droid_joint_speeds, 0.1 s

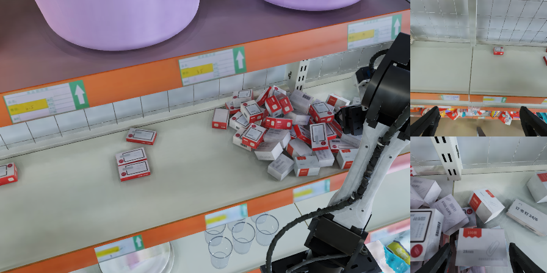R joints -54 102 44 8 -38 -36, 310 -566 52, 79 -5 -61, -7 -100 0, 69. L joints -52 8 52 -89 -42 -37, 109 354 239, 85 0 -53, 2 -100 4, 93. Camera -244 3 737, 64 -22 -73, -33 -94 0

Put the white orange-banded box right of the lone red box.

[0.01, 0.01, 0.04, -0.07, 0.02, 0.00, 0.27, 0.00, 0.00, 0.00, 0.00, 0.00, 0.00, 0.00]
